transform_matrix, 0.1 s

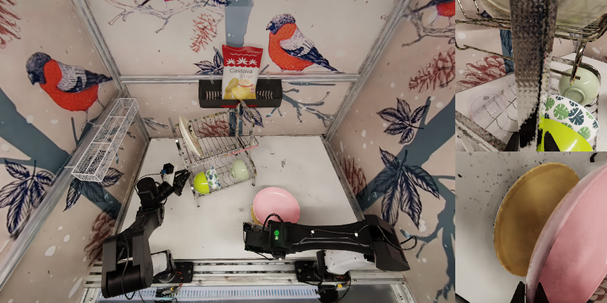R 131 -119 110, 54 -17 -83, 79 -25 56, 6. L 346 245 201, 77 -63 -10, -63 -78 2, 21. Camera -111 62 898, 64 0 -77, -1 -100 -1
right matrix: 0.303 0.788 0.535 0.131 0.953 -0.250 -0.172 -0.119 -0.002 0.562 -0.827 0.110; gripper: 0.006
left matrix: 0.095 -0.630 0.771 0.346 -0.049 -0.777 -0.628 0.245 0.994 0.021 -0.104 0.201; gripper: 0.021

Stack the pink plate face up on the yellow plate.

right matrix: 0.302 0.791 0.532 0.132 0.953 -0.252 -0.167 -0.118 0.002 0.558 -0.830 0.099; gripper: 0.000
left matrix: 0.070 -0.632 0.772 0.347 -0.054 -0.775 -0.630 0.245 0.996 0.002 -0.088 0.204; gripper: 0.000
